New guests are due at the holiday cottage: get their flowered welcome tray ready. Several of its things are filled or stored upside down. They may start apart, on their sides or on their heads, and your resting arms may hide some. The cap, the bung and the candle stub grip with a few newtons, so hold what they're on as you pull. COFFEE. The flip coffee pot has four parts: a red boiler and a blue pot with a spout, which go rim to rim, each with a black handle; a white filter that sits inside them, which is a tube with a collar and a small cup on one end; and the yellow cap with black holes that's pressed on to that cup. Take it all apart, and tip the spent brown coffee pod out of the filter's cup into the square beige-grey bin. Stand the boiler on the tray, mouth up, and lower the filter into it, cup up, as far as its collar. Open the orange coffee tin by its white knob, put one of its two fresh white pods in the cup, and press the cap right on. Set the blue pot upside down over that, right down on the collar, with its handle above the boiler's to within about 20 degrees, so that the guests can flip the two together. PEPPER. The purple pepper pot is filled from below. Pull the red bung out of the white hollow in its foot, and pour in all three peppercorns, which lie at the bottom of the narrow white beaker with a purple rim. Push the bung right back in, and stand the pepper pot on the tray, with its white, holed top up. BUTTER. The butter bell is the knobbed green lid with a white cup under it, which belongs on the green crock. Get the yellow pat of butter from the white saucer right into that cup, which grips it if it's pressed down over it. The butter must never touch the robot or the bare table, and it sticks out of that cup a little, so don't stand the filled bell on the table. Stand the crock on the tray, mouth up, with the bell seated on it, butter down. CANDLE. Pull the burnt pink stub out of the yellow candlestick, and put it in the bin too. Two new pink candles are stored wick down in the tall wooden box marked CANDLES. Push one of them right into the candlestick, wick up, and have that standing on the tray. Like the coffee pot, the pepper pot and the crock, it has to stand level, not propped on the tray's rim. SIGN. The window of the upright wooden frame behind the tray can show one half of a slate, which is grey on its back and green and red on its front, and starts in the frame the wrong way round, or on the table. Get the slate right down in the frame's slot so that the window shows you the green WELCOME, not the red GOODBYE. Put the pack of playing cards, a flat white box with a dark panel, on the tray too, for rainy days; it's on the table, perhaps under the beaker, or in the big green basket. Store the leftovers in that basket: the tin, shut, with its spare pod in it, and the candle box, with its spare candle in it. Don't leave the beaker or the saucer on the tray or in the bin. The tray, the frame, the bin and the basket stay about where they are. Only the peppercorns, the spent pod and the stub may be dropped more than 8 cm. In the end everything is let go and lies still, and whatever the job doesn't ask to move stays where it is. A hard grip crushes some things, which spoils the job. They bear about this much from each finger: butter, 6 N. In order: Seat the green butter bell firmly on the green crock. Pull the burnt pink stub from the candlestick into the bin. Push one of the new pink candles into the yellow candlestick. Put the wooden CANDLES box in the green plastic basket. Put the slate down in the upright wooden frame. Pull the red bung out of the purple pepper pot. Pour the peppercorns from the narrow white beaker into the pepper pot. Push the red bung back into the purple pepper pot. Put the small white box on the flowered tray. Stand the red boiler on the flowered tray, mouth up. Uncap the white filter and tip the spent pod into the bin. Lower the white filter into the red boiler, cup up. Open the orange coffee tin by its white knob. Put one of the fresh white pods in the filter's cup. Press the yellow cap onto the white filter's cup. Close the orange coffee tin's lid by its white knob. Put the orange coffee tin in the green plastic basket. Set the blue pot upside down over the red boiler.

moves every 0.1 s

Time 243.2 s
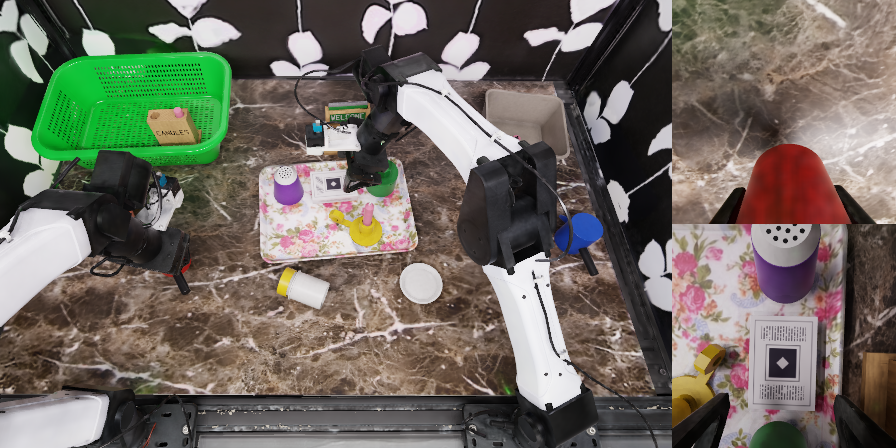C564 R506671362458591494491502600075 L432668319506598521598498480057

R531466504500506500500 L525489519497494501490
R537462502501507500500 L527494517496493502490
R539457500502508501500 L527497515495492502490
R540460496502508501500 L528500514495491502490
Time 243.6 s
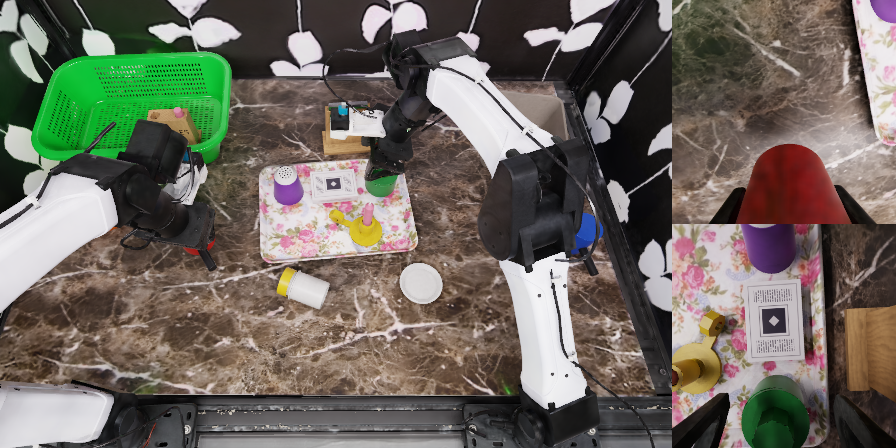C564 R518664365458591498500502600075 L443663327507597521598497481057

R541469493501508501500 L529502513496490503490
R541483490500507500500 L530505512496490503490
R539494490500507500500 L530506510497490503490
R524495494502504501500 L531508510497490503490
